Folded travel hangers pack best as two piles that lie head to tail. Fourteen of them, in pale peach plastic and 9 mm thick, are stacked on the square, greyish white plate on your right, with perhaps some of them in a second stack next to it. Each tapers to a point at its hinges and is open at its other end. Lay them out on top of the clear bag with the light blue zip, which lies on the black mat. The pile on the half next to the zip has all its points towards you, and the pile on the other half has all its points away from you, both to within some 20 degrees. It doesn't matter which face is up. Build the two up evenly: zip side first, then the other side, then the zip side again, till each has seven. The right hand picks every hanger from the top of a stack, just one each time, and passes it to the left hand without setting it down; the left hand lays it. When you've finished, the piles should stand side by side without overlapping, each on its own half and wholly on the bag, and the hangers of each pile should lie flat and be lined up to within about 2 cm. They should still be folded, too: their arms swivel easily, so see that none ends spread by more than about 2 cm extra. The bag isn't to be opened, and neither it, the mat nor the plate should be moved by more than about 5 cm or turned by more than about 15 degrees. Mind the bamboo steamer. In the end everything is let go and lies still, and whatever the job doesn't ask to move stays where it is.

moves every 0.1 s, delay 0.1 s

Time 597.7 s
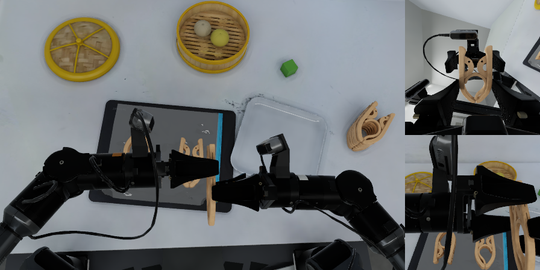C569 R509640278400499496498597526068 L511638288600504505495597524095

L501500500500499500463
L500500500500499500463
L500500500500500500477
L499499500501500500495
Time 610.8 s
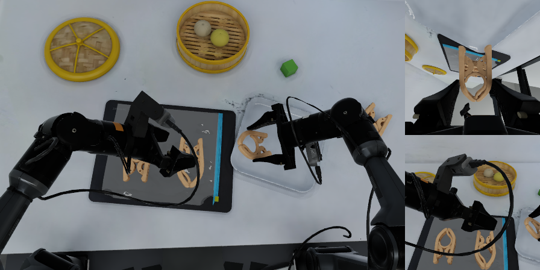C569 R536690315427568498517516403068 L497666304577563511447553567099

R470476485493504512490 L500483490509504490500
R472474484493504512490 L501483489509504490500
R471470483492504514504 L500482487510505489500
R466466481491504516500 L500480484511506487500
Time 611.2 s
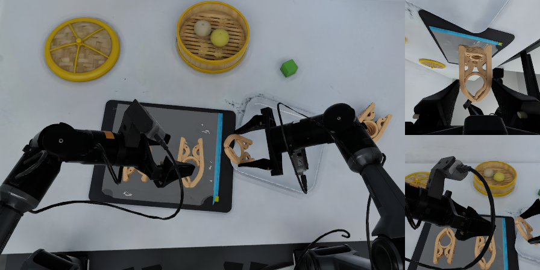C569 R527684310420559496512510401068 L497662300583554512456551574099

R474472486493504513500 L500483488509504490500
R476470485493504513500 L500482486509505490500
R475467483492504514490 L500481484509505489500
R472461480491504516490 L500478480511507488500
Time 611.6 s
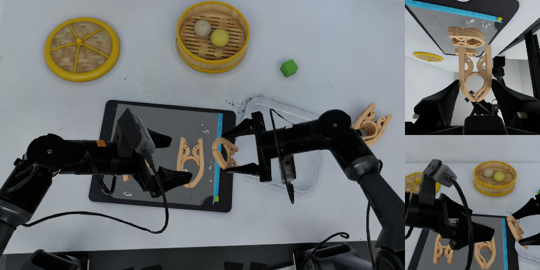C569 R519677305413549495508504400068 L496658297588545513464547580099

R479468485493503513504 L500482484508505490500
R481466484493504513500 L500482484509505490500
R481463482492504514500 L499481482509506489500
R479457479490504517500 L499478479511507487500
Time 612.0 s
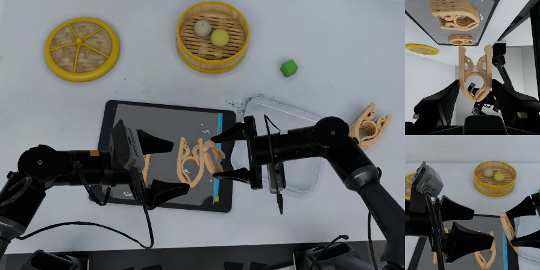C569 R512669300408538494505498400068 L497654292593535513472543586099

R485466485492503513490 L500482484508505490500
R488465484492503513504 L500482484509505489500
R489461482491503515500 L500481483510505488500
R489456480491502516500 L500479480511506487500
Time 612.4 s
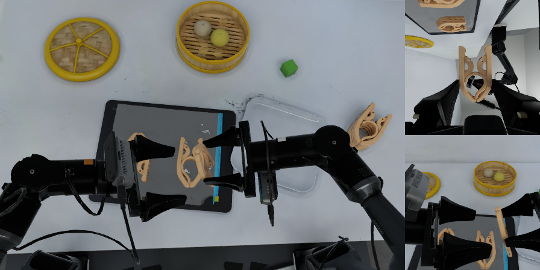C569 R508659295404526495503491400068 L497650287596525511480537591099

R492454480490502517500 L501478481510506487500
R495457482491501516490 L502479484509506488500
R497460484491501514490 L503481487508505489500
R498467486493501512504 L502484490506504491500
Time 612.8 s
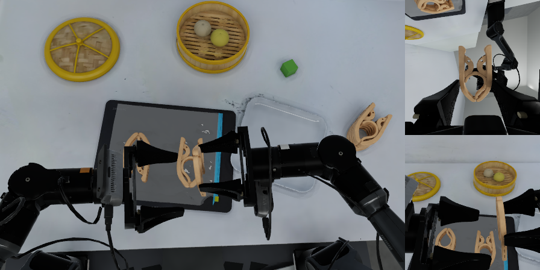C569 R505648290401512495503483401068 L497646283599514508489530595099

R500471488494501510500 L503487492504503494500
R501474490495500509500 L505490495502502496500
R502477491495500508500 L505492497501502497500
R502479492495500508500 L505493500501501497500
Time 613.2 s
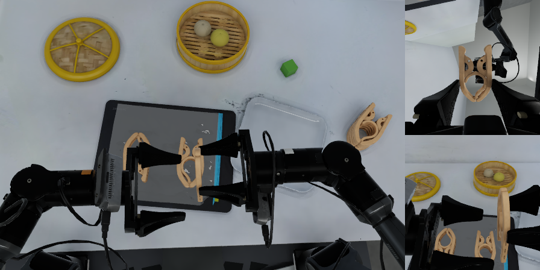C569 R505642287400505496503479402068 L498644281599510505492527596099

R502479492496499508500 L504493502501500497500
R502480492496499507500 L504493502501500497500
R502481492496499507500 L504493502
R502481491496499507500 L504493502
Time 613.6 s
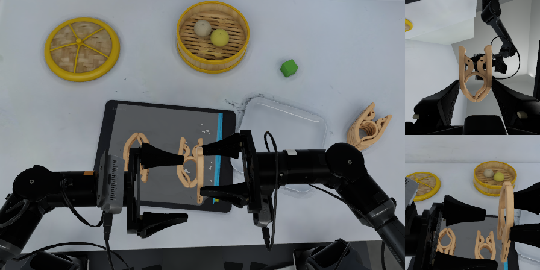C569 R505639286400500497503477403068 L499644281599509505493527596099

R501483492497499506500 L503493502
R501486494498499505500 L502493502
R501488495498499504500 L502493502
R501489496498500504500 L502493502
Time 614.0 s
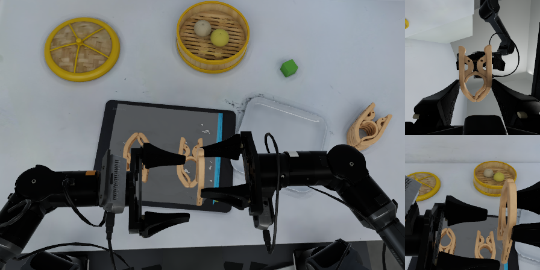C569 R505637285400498496504476403068 L500644281599509505493527596099

R501489496498500504500 L501492502
R502489496498499504500 L501493501
R501491496498499503500 L500495500
R501494497 L500498500
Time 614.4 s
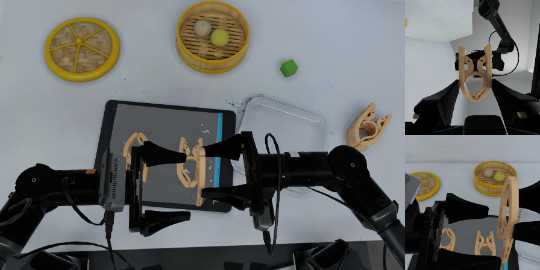C569 R505636285400496497504474403068 L500642281600507505493526596099

R501495497
R501497498
R500498498
R500499498
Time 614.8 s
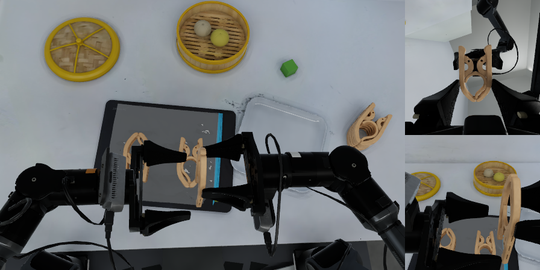C569 R505635284400495496505473404068 L500642281600507505493526596099

hold
R500500500501500500490
hold
R500500500501500500504
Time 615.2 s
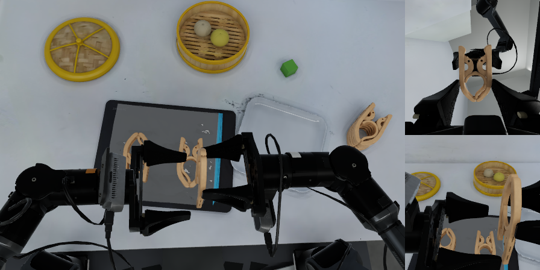C569 R505635284400495496505473404068 L500642281600507505493526596099

L508501500500500500495
L515503501500500500495
L518503503
L516503505
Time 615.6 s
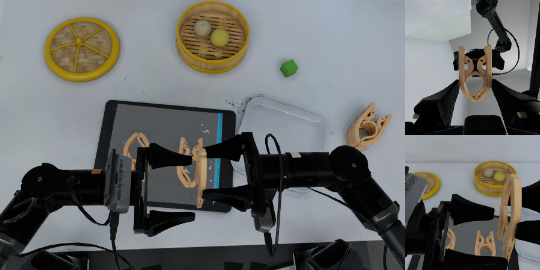C569 R505635284400495496505474404068 L503642281600507504495526596095

L511502504
L508502504
L504501503
L503500502
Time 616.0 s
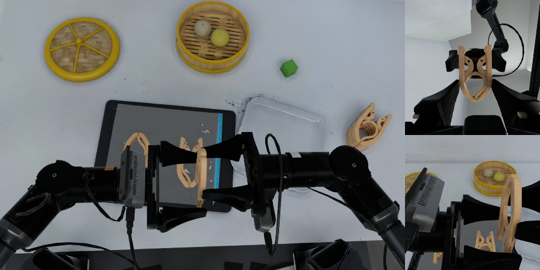C569 R505635284400495496505474404068 L507644282600507504494527596095

L501500501501500500462
L501500501501500500462
R500500500499500500490 L500500501501499500477
R500500500499500500504 L500500501500499500494
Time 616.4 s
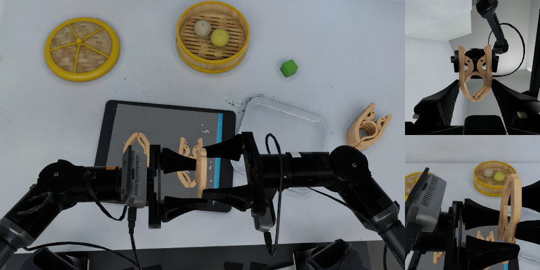C569 R505635284400495496505474403068 L507644282600507504494527596064

L500500501500499500494
L500500501500499500494
R500500500499500500518 L500500501500499500504
R500500500499500500518
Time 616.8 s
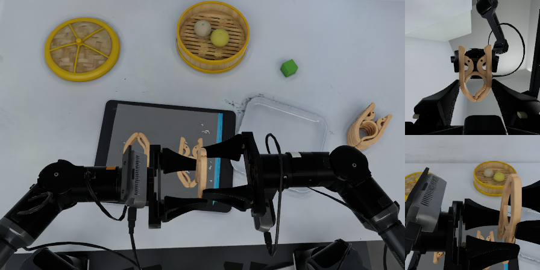C569 R505635284400495496505474403071 L507644283600507504494527596064

R504501500500500500511 L496501500
R508502501 L492502498
R511517503503500494500 L483511503497498503500
R512533505505499488500 L476520506495495506500
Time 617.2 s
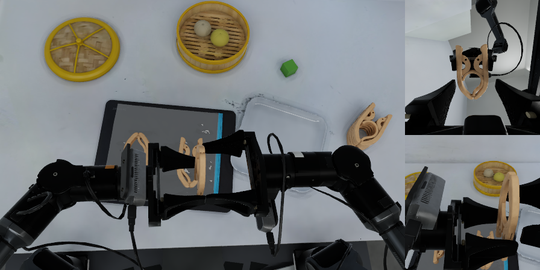C569 R507634284400494496506475403085 L506644284600507506492527596064

R509534504505499488500 L480519504495496507500
R507540507506499487500 L484520505494497508500
R505545511507499486500 L486520507492497508500
R505551514507499484500 L485522509491495509500
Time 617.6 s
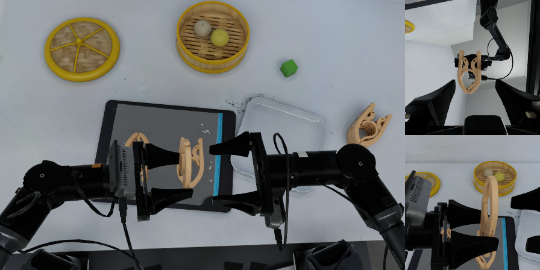C569 R510642285400505495504480402085 L500649288598514513484530594064

R504542511506499487500 L488518506493496507500
R507543513505498487500 L487519507492496508500
R509545515506498486500 L485520508491496509500
R511550516507498484500 L483523511490495510500
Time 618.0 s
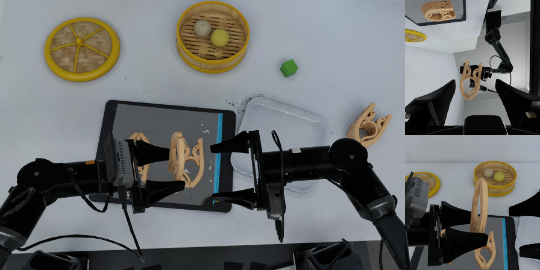C569 R511654289402518494503486401085 L496655291596523518475536590064

R509541511505498487500 L488518508492496508500
R512540512505498487500 L488517509492496508500
R516542515506498486500 L486517511491495509500
R520547518507497484500 L483519514490494510500
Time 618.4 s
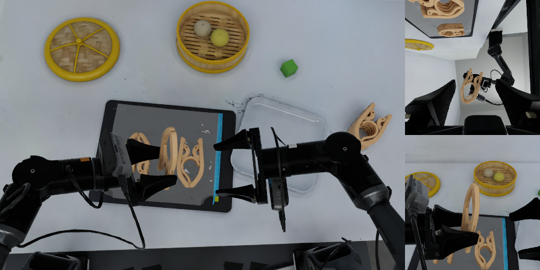C569 R514664294405530494504493400085 L491660295592533521466540585064

R516539513506497487500 L487515510491496508500
R519537512506496487500 L487515509491496508500
R523537514506496486500 L485515510491495509500
R528541516507496485500 L483517511490494511500
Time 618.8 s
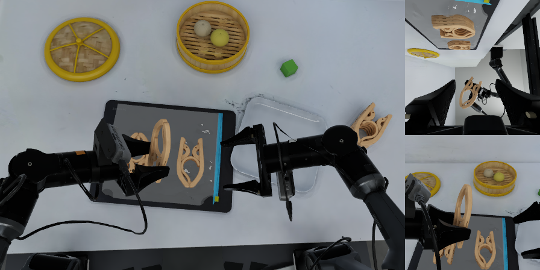C569 R519675299410543494506499400085 L487665299587543524457544579064

R522532512506496488500 L487514508492495508500
R524529512506495488500 L487513508491495509500
R529530513507495486500 L486513509491494509500
R534533516508494485500 L484514511490493511500
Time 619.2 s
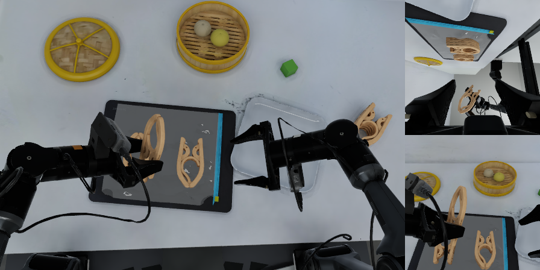C569 R527684303416554495509505400085 L483669302581552525448546572063

R527527511506495488500 L487512508492494509500
R530525511505494488500 L488512509492494509500
R534525512506494487500 L487512509492493510500
R540527514507493485500 L486513511491492511500
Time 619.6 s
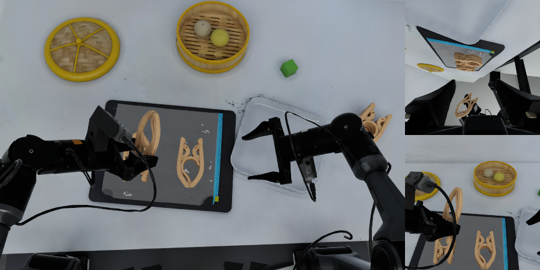C569 R535691308423564496514510402085 L479672305575562525440547564063

R531522509505494488500 L489511508493494509500
R533520509505494487500 L490511508493494509500
R537520510505493487500 L491512507493493510500
R544521512506492485500 L490513509492492511500
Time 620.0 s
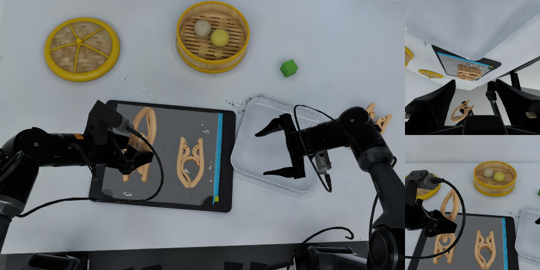C569 R545696312432573496520514403085 L476675307567571524432546556063

R535518508504493488500 L491511507494493509500
R536516507504493488500 L491511507494493510500
R539515508505492487500 L492512507493493510500
R545515510506491485500 L491514508492491512500
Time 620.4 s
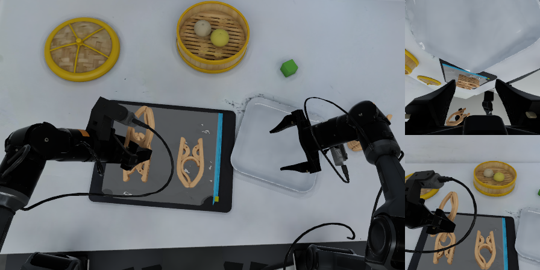C569 R556700316441580498527518405085 L474678309558578522424543548063

R536513507504492488500 L492512506494493509500
R538511507503492488500 L492513505494493510500
R542510509504492487500 L493514505494493511500
R547509510505491486500 L493517506493491512500
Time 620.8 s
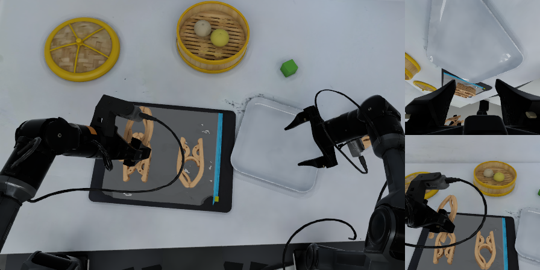C569 R567702320451587499536519409085 L473682310548586519417538539063

R538509506503492488500 L493513505495493510500
R538507506503491488500 L493514504495492510500
R542505507503491487500 L493516504494492511500
R548504509504490485500 L493519503493491512500
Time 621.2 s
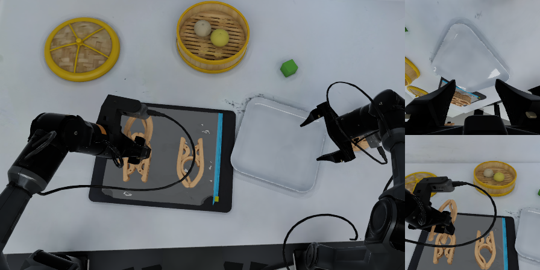C569 R579703323461592501544520412085 L471687310538591516410532530063

R538505505502491488500 L493515503495493510500
R538503505502491488500 L493516501495493510500
R542502507502490488500 L493518500494493511500
R548500509503489486500 L493522499493491513500
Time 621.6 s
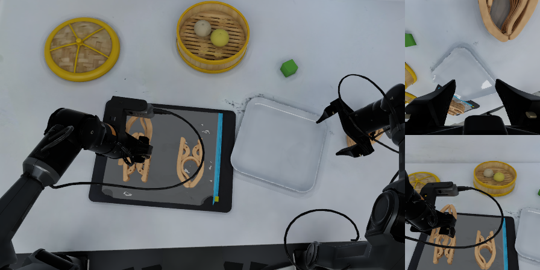C569 R590703326472596503553518417085 L471693311527595512405525522063

R538501505501491488500 L493517499494493510500
R538503505500490489500 L493516499495493510500
R542504508500489488500 L493517499495493511500
R546504509499487487500 L493519498494492512500
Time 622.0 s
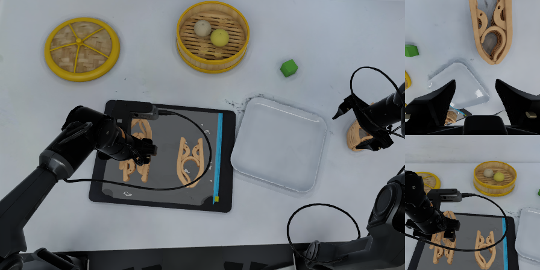C569 R602702330482598504562514423085 L470698310517598506402516513063

R539504507499489489500 L493516498495494511500
R534505505498490490500 L494514498496495509500
R530505504498490491500 L495513499497495508500
R528505504498490491500 L495512499497495508500
